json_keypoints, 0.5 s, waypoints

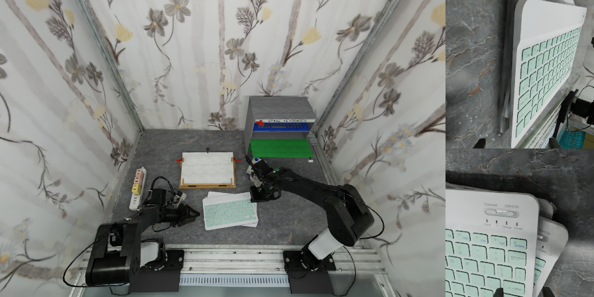R 239 -105 61, 1 24 -97, 19 -95 -23, 25. L 164 172 49, 15 -83 -53, 15 -51 85, 42. Camera -107 61 878, 63 -1 -78, 0 -100 2
{"right": {"points": [237.5, -133.8, 177.9, 234.8, -83.4, 66.6, 243.4, -126.8, 56.1]}, "left": {"points": [146.6, 272.2, 112.3, 169.0, 156.3, 74.7, 160.0, 188.0, 22.4]}}

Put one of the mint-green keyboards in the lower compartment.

{"right": {"points": [235.2, -135.9, 172.1, 225.6, -88.5, 60.0, 234.0, -131.9, 50.1]}, "left": {"points": [146.8, 271.2, 114.5, 170.0, 154.0, 81.5, 163.1, 184.2, 27.8]}}
